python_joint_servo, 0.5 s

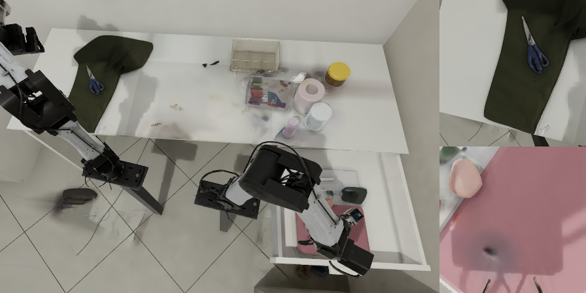R joints -107 100 51 -32 -25 -62, -22 -514 18, 37 -26 -89, -68 -73 -7, 42. L joints 59 88 109 -90 15 32, 195 439 319, 40 18 -90, 41 -91 0, 95. Camera -199 -221 877, 40 10 -91, 24 -97 0
right.servo_j([-1.874, 1.753, 0.883, -0.551, -0.442, -1.083])
right.gripper.move(0.042)
left.servo_j([1.030, 1.537, 1.906, -1.563, 0.259, 0.551])
left.gripper.move(0.095)

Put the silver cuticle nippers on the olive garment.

right.servo_j([-1.879, 1.716, 0.913, -0.563, -0.461, -1.095])
right.gripper.move(0.000)
